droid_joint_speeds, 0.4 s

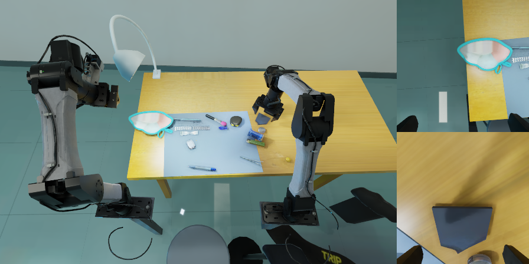R joints 6 128 104 -65 1 37, 429 -261 39, -1 0 -100, -51 -86 0, 78. L joints 12 76 100 -85 6 11, 273 352 319, 47 1 -88, 0 -100 -1, 92. Camera -160 31 873, 50 1 -86, 4 -100 1

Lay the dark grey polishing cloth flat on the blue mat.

[-0.03, 0.07, -0.04, 0.10, 0.00, -0.03, 0.16, 0.00, 0.00, 0.00, 0.00, 0.00, 0.00, 0.00]
